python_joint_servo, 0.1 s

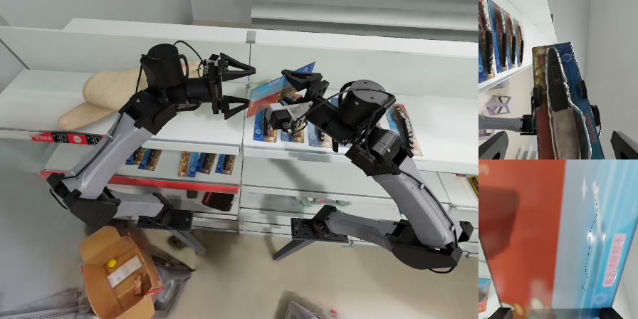R joints 47 55 81 -26 2 -82, 214 -76 503, 71 70 -1, 12 -10 99, 61. L joints -37 68 86 -17 45 -90, 201 6 503, 16 -99 -1, -1 -1 100, 91. Camera -195 4 842, 51 3 -86, 7 -100 1
right.servo_j([0.812, 0.952, 1.410, -0.453, 0.041, -1.423])
right.gripper.move(0.061)
left.servo_j([-0.643, 1.192, 1.500, -0.295, 0.777, -1.572])
left.gripper.move(0.091)

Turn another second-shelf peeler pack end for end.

right.servo_j([0.808, 0.952, 1.403, -0.444, 0.032, -0.800])
right.gripper.move(0.020)
left.servo_j([-0.633, 1.183, 1.518, -0.340, 0.805, -1.591])
left.gripper.move(0.092)
